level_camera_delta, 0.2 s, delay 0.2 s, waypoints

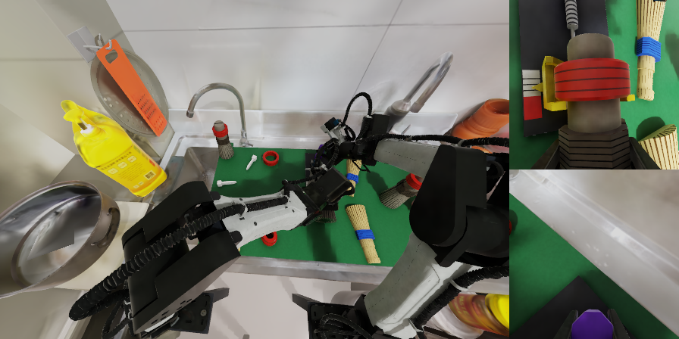R 243 495 419, -46 65 60, 79 0 61, 24. L 208 505 234, 51 72 46, 86 -46 -22, 49. Camera 556, -3 83 56, 100 3 0

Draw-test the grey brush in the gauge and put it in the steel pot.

R500500500500501500476 L495498483494502504457
